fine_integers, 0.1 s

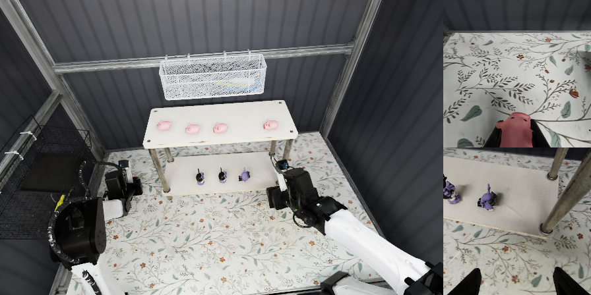R 320 -203 175, 75 13 -65, 18 -98 0, 71. L 506 350 67, 86 1 -51, 2 -100 1, 25. Camera -120 10 874, 69 -4 -72, -10 -99 -4
31983,-20297,17542,-27790,-2565,-12795,7128,50581,35006,6733,-27269,-310,-15557,2493

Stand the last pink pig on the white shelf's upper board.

31987,-20271,17536,-27790,-2563,-12792,7152,50002,35249,6692,-26971,-991,-15423,2098
